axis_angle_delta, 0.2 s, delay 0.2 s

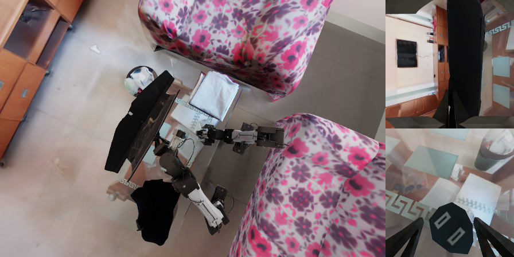R 265 -142 14, 62 21 -76, 32 -95 0, 90. L 461 -24 399, 79 -42 -44, -49 1 -87, 9. Camera 307 -74 1174, 3 -7 -100, -91 -41 0

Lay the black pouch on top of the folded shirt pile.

right position: -0.4 -0.4 -0.8; rotation: -0.41 0.91 0.05 2.0; gripper: 8.0
left position: 0.1 0.0 -0.2; rotation: 0.32 0.95 -0.03 0.1; gripper: 0.0
